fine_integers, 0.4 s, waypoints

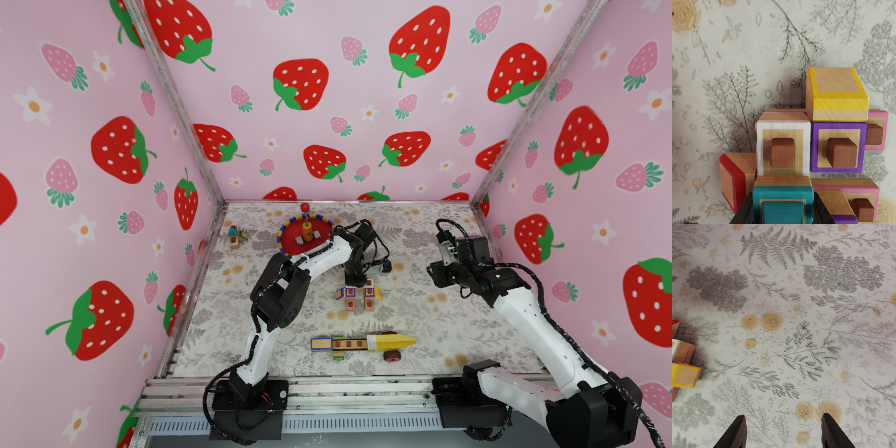R 297 -232 190, 61 16 -78, 26 -96 0, 43. L 320 -14 66, 0 -27 -96, -100 0 0, 31. Camera -114 86 904, 63 -2 -78, -2 -100 2
29693,-23241,18952,-28582,-3864,-10097,4346,31976,-1397,6559,20733,-20834,2824,3059

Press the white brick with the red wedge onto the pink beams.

29787,-22909,18603,-28496,-4357,-9943,4444,31952,-1379,6452,20736,-20832,2789,4406
